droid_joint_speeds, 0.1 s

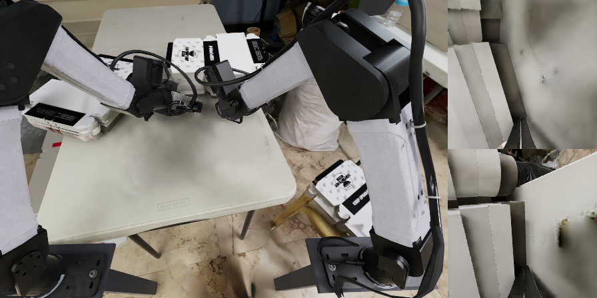R joints 37 132 80 7 36 114, 497 -61 8, 81 -12 -58, -59 -2 -81, 0. L joints -21 124 63 26 -1 92, 505 122 15, 78 -27 -57, -52 23 -82, 0. Camera -44 -9 460, 59 -3 -81, -3 -100 2

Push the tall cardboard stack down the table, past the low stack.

[-0.08, 0.25, 0.48, -0.18, -0.09, -0.02, 1.00, 0.11, 0.18, 0.32, -0.13, 0.11, 0.08, 1.00]
